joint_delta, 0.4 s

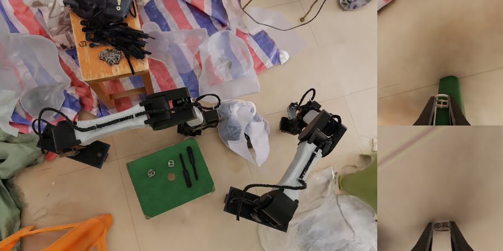R joints -21 192 127 -26 0 -28, 407 -467 16, -1 1 -100, 11 -99 -1, 22. L joints -55 174 101 -21 0 -69, 227 -19 77, -4 4 -100, 24 -97 -5, 18. Camera -4 4 1239, 22 -2 -98, 32 -94 9

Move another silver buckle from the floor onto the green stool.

R501493503487503501478 L511458464507513472482
